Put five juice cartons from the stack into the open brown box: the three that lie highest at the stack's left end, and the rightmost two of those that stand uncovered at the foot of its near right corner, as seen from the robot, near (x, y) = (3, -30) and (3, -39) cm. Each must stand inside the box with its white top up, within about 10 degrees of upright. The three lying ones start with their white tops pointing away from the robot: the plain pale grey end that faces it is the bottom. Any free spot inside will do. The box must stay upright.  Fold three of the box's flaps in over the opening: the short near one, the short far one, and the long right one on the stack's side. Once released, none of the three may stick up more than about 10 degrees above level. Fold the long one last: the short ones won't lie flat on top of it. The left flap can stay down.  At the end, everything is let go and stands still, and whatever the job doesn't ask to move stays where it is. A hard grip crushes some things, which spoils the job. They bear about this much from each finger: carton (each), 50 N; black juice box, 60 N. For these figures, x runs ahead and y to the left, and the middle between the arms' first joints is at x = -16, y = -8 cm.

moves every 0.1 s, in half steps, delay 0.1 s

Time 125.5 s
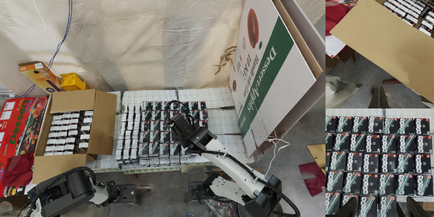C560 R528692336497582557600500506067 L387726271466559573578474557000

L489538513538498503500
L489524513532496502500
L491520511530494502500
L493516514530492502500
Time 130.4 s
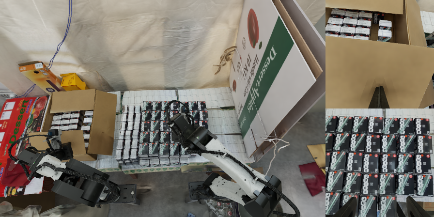C560 R528692336497582557600500506067 L393713325501571571599487512000

L448528563492494524500
L446516553498492526500
L457526537502492526500
L470536524504490526500
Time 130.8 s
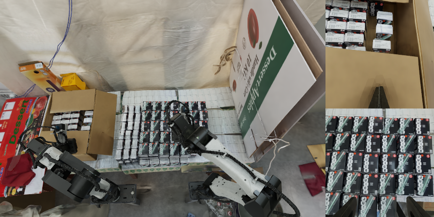C560 R528692336497582557600500506067 L393721331501575566599489511000

L502508498505496522500
L524466478505500518500
L543434457503506516500
L558418446501512512500
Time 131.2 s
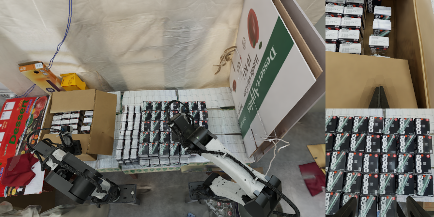C560 R528692336497582557600500506067 L399722327501575566599491510000

L562438446501514510500
L571466451502516506500
L571488459500516504500
L571494459502516504500
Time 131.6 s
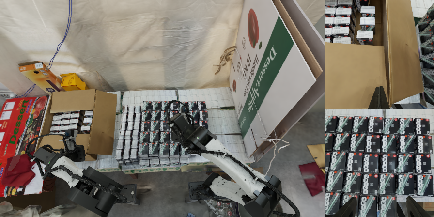C560 R528692336497582557600500506067 L412716318505575566600491503000

L567492460504516506500
L569492461503514508500
L550490473503512508500
L552498473504512506500
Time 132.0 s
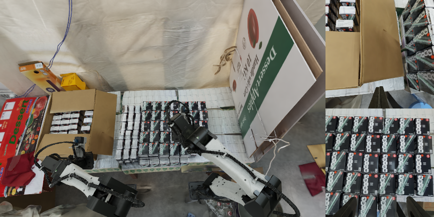C560 R528692336497582557600500506067 L422716312509576565599490498000

L554506470504514504500
L550510469504512506500
L525530490504510506500
L497552508504508506500
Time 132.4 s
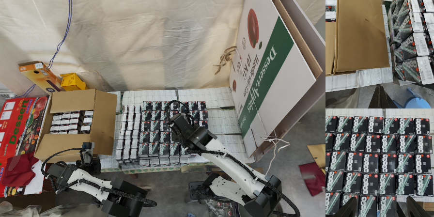C560 R528692336497582557600500506067 L431720306515575564599486494000

L481548515505506508500
L466552522507504515500
L460548527511502521500
L462550530511502521500
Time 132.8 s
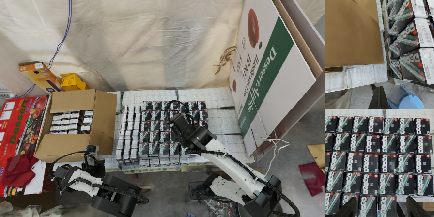C560 R528692336497582557600500506067 L433731307521575562597479492000

L458528527511498523500
L456518527511498523500
L462516524511496521500
L471518520509496519500
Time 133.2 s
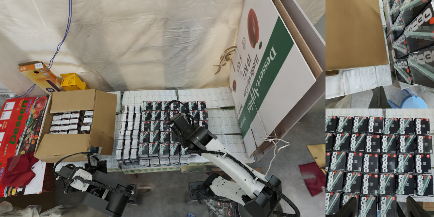C560 R528692336497582557600500506067 L432736308520575563598482491000

L475516518509496517500
L473512518509498517500
L469508520509498517500
L471508518509498517500
